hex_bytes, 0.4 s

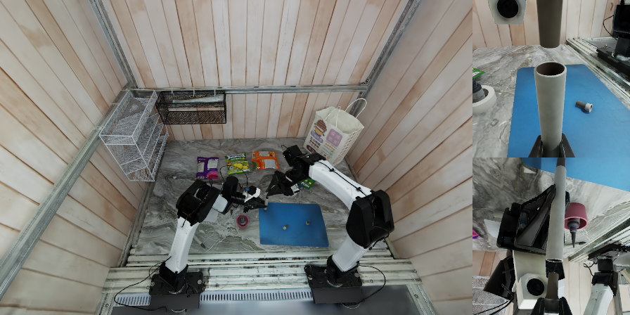R 126 726 414, -66 74 -11, 20 4 -98, 13. L 116 835 413, 97 10 -23, -23 -2 -97, 13. Camera 905, -1 76 64, 100 2 0

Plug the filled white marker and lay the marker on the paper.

8398108397FC807800FFF800800800800800800FFF
